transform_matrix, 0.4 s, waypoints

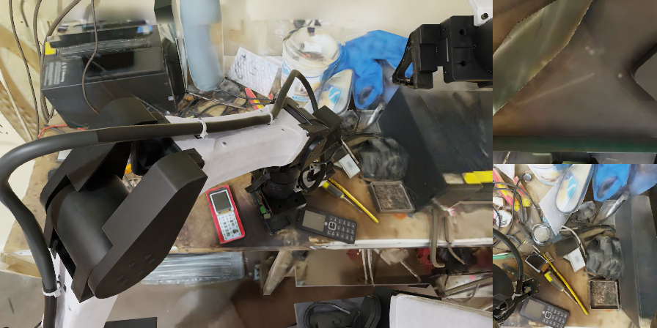R 277 -279 309, 50 0 -87, 0 -100 0, 92. L 235 -92 16, -2 2 -100, -95 -33 1, 15. Camera 6 0 578, 50 -8 -86, -9 -100 4
right matrix: 0.867 -0.004 0.498 0.277 -0.006 -1.000 0.002 -0.279 0.498 -0.005 -0.867 0.309; gripper: 0.092
left matrix: 0.326 -0.945 -0.020 0.235 -0.945 -0.326 0.016 -0.092 -0.022 0.014 -1.000 0.016; gripper: 0.015

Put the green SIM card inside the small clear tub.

left matrix: 0.325 -0.945 0.026 0.242 -0.944 -0.326 -0.049 -0.101 0.055 -0.009 -0.998 0.074; gripper: 0.013
